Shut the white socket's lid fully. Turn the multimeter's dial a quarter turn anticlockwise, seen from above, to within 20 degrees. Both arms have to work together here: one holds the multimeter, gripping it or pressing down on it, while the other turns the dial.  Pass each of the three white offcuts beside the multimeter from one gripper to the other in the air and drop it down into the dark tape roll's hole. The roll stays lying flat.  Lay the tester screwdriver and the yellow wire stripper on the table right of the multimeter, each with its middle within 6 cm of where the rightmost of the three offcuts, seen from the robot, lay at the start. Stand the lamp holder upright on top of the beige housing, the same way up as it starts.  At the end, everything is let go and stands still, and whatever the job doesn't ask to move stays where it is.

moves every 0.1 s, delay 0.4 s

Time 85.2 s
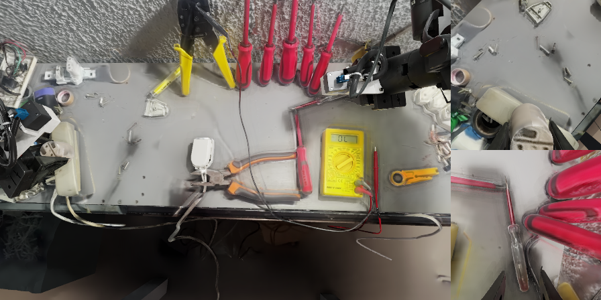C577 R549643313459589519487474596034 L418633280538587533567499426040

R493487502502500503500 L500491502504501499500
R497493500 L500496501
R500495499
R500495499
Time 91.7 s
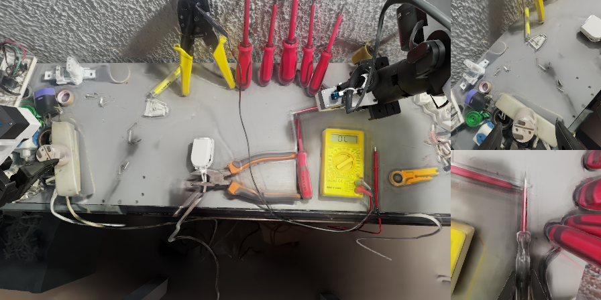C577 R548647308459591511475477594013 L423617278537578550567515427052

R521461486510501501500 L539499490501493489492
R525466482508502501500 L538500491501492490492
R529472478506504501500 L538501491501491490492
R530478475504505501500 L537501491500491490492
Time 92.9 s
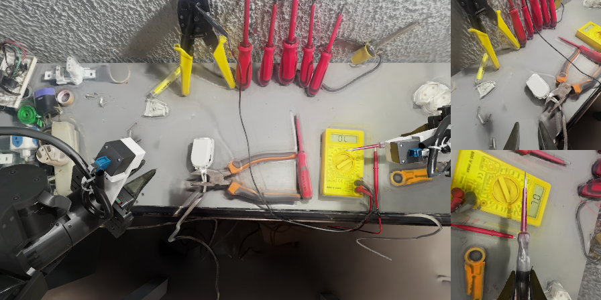C577 R571634284463590522483470594013 L464620271551562560575502434016

R523493479504504502500 L501492501502498499500
R520497484504504501500 L501493501502498499500
R516499488505504501500 L500495500
R514501489504504502500 L500497500
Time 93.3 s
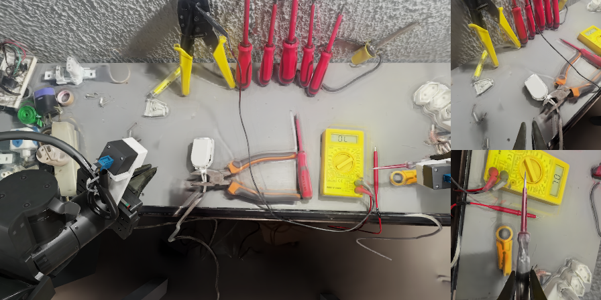C577 R581633274464590523489471595013 L464620271550562561578499437002

R511497493503503502500
R507497498504503502500
R505497502505503501500
R504498502504503502500
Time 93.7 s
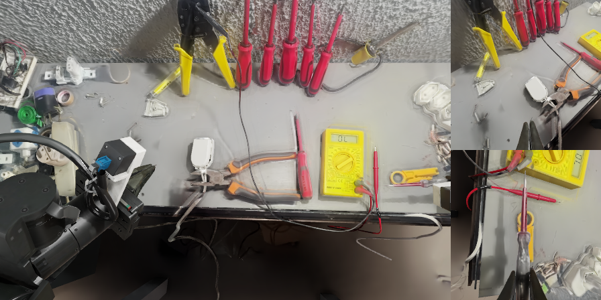C577 R587636267466591525493471596013 L465619271549561563579499439000

R504497502503503502500
R504496503503503502500
R504498502503504502500
R504499502503504502500
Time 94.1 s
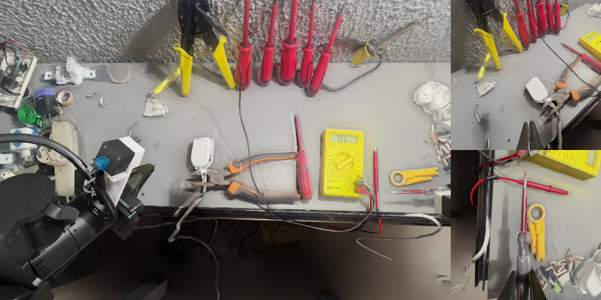C577 R589640264466591525495471596013 L465618271549560563579499439000

R504498502502504502500
R504494503502504502500
R504492504502503502500
R504492504502503502500
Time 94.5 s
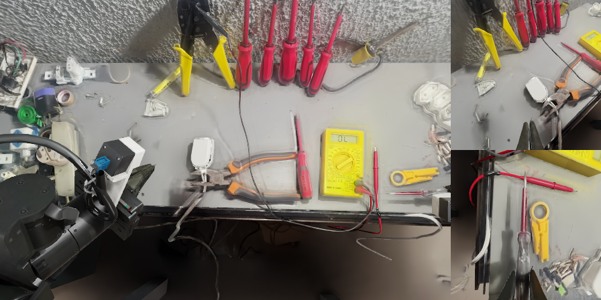C577 R589642264467590526496471596013 L465619271549560563579499439000

R503492505502503502500
R503492505502503502500
R502492505502502502500
R501493505502502501500
R501493505
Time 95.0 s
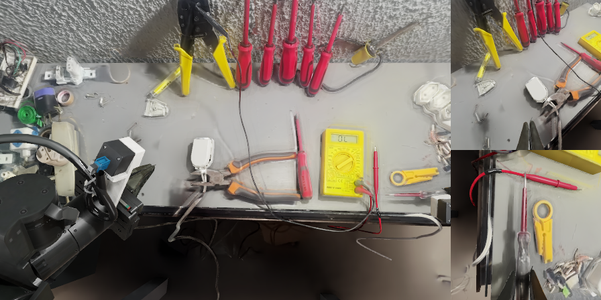C577 R590643263467590527497471596013 L465619271549560563579499439000

R501493505
R501494504
R502494505
R501496503
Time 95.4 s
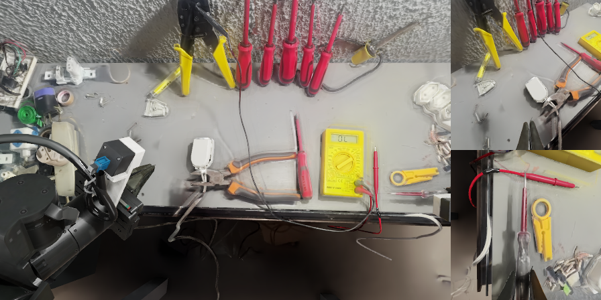C577 R590643263466590527500471596013 L465619271549560563579499439000

R501498502
hold
hold
hold
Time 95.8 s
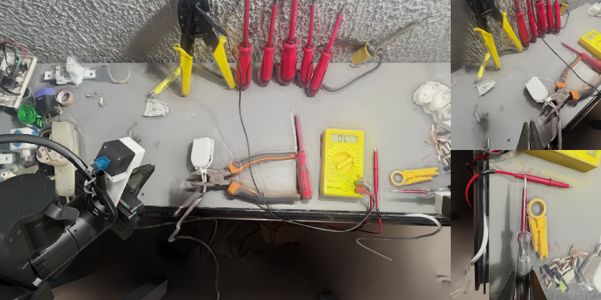C577 R590641264466590529500469595013 L465619271549560563579499439000

R500507498498499501500 L516501500501500499500
R499514496496499502500 L531502499
R499515496496499502500 L527505499500498499500
R499520494494499502500 L525510502498495499500
R498524493493499503500 L528508504499494499500
R498522493493499502500 L523510503498494500500
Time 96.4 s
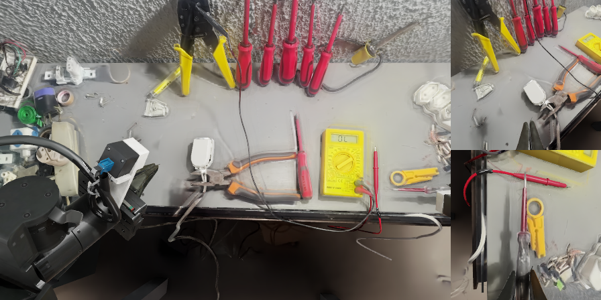C577 R591641265466589529500469595013 L468617271551558564578501437000

R498520493494499502500 L525507505499493500500
R498518494494499502500 L530502509501493499500
R498517493494499502500 L527500509501494499500
R498515495495499502500 L528497511502493498500
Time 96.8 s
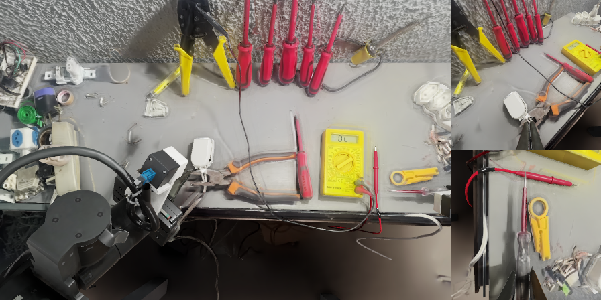C577 R590644264465590527501472596013 L480619269554556563576500435000

R499512496497499501500 L533495511503493497500
R499512496497499501500 L529495510502494497500
R498512495496499501514 L530498510502494498500
R498512495496499501500 L534497511503494498500
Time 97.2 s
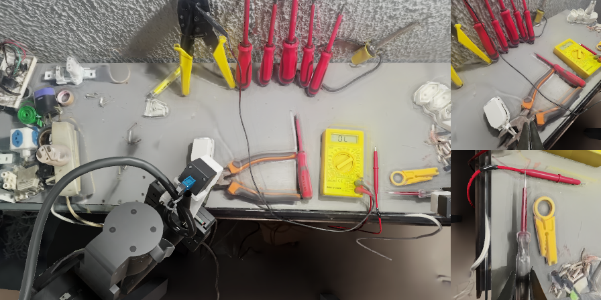C577 R590646264464590525501474597013 L490622267553557563577500436000

R499510496497499501496 L531497510502495498500
R499506497498499500492 L531499508502494498500
R500503498499499500495 L534500509503493497500
R500502499 L528499508503494497500
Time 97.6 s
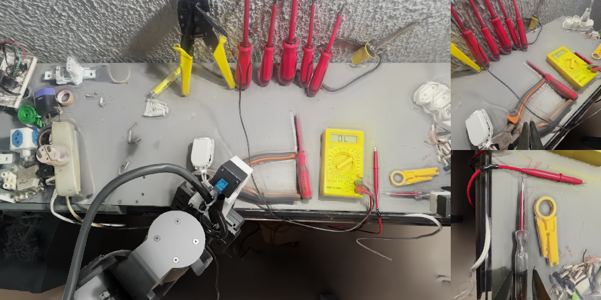C577 R590647263464590524501475597022 L501622267553554565578500437000

R500502499500500500509 L528504507502494498500
R500501499500500500510 L532505507503494497500
R500495500502500499505 L540508504503495497500
R501489501504500499500 L540511502503495498500
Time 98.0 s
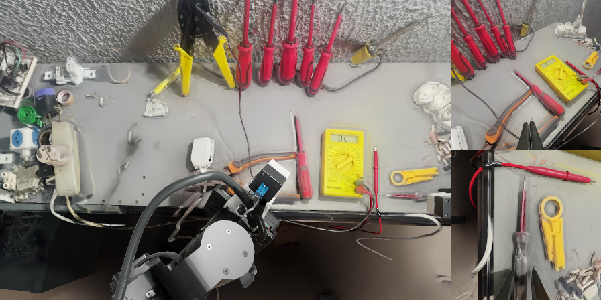C577 R590648263463590522501477597016 L512623267553552567578500438000

R502474504508500497500 L537512504503494497500
R503460507513500495500 L535512506503494497500
R503463507512500495500 L522509507502494498500
R496470505506508498500 L517511509502494498500
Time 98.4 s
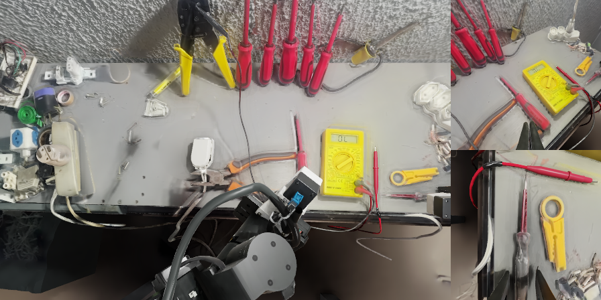C577 R590648263463590522501477597025 L523626266554549569579499439000

R490478503499516502500 L518513510503494497500
R486477503496523503500 L520521510503495497500
R483475504495527503500 L518527508503496498500
R483477505495529503500 L511520508502496500500
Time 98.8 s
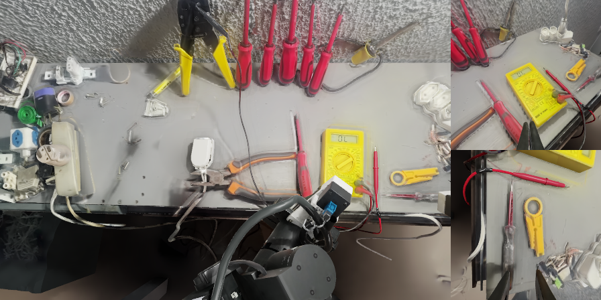C577 R591640265467589531500467595025 L533631265554546571580499440000

R483480506494531503500 L506510507501496500500
R482484507494531503500 L504500507501497499500
R481486508494532503500 L505499507501497499500
R482486510496532503500 L504499507501497499500
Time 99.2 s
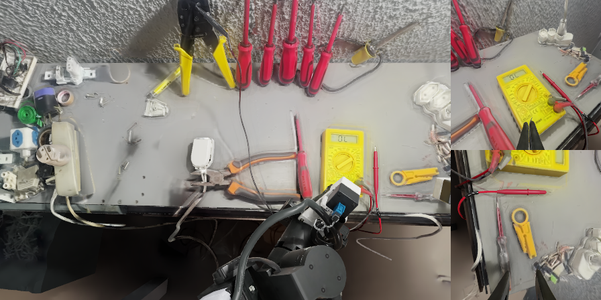C577 R586635267469589533518471594025 L538637266554542573581498441000

R482485512497533503500 L504500507501497499500
R482484514498533502500 L502502504
R482483515498533502500 L500504503
R482484516499533502500 L500502501
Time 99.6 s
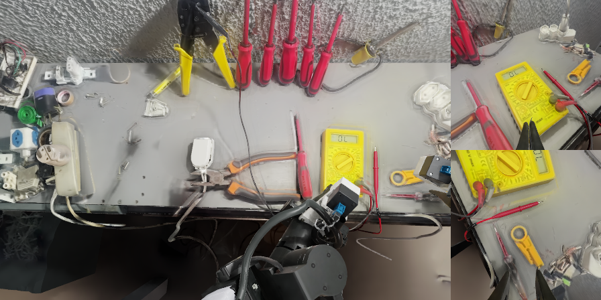C577 R579634267474591531542482589025 L539638266553542574582499442000

R482487515498533503500 L501501501
R482491513497533503500
R482493512496533503500
R482495511495533503500
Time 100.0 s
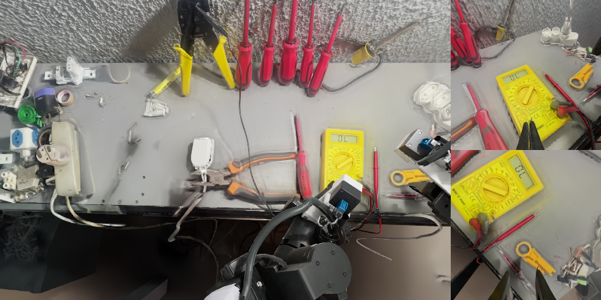C577 R571632269481593532565488575025 L539638268551541575583499444000

R481495511495533503500
R481494512496533503500
R481494512496532503500
R483496512497532503500
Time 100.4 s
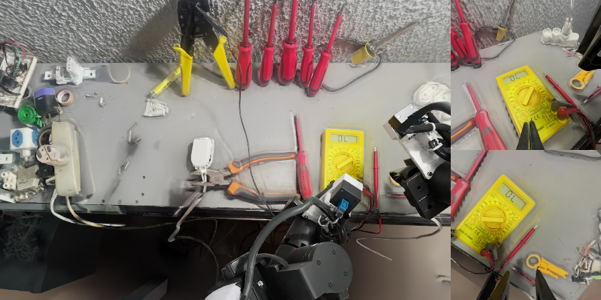C577 R563630273486594531584494555025 L540638268551541575583499444000

R484498512497532502500
R486502510497532502500
R488505509497532502500
R494502507499524501500
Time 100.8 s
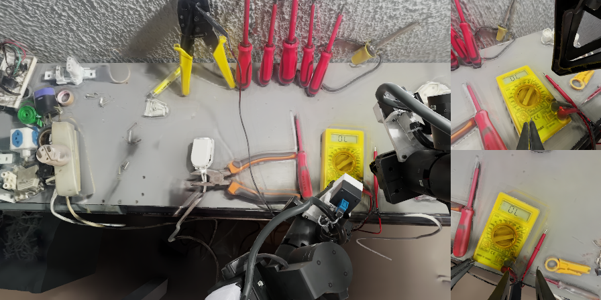C577 R556630275491596527595501530025 L540638268551541575583499444000

R492502507499522501500
R489501505499519501500 L502500498
R490503506499519501500 L501499498
R494501505500514500500 L501499499
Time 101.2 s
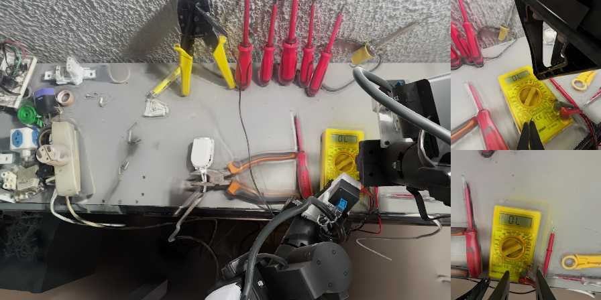C577 R552633277495597523600504502025 L539638268550541576584498446000

R496500505500513500500
R495500505500513499500
R494501505500515500500
R493502505500515500500
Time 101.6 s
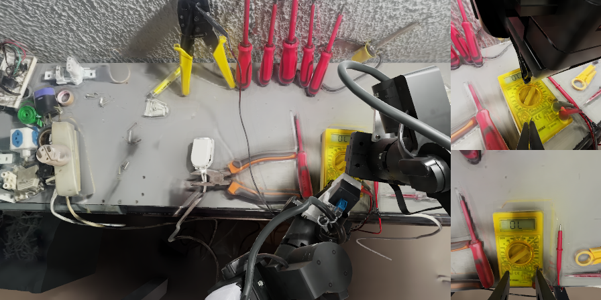C577 R549635278496598520599507484025 L539638268551541576584498445000

R496500505501512499500
R498498504501508498500
R499496504502504497500
R499496504502503497500
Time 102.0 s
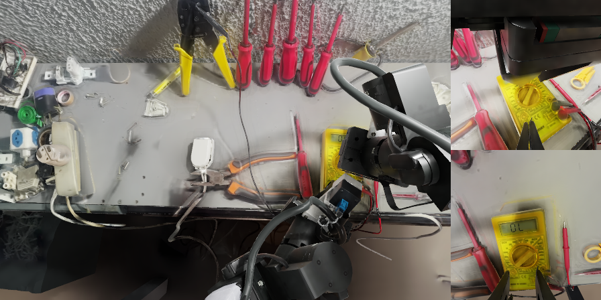C577 R547636278497598518596508473025 L539638268551541575583499444000

R499496504502502497500
R500497504502502497500
R500497503502501497500
R501499502
